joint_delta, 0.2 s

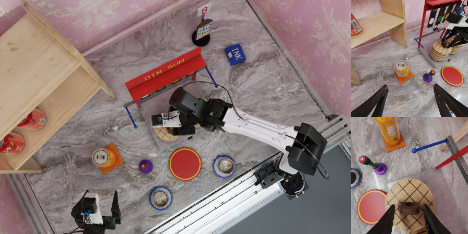R joints 34 100 76 -37 -18 -29, 330 -25 144, 22 52 -82, 92 -39 0, 50. L joints 16 42 44 -43 41 29, 238 262 242, 73 -46 -50, -53 -85 0, 81. Camera 186 39 1144, 15 -9 -98, -51 -86 0

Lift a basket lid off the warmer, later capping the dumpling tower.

R502506500511499505495 L500500500500500500499
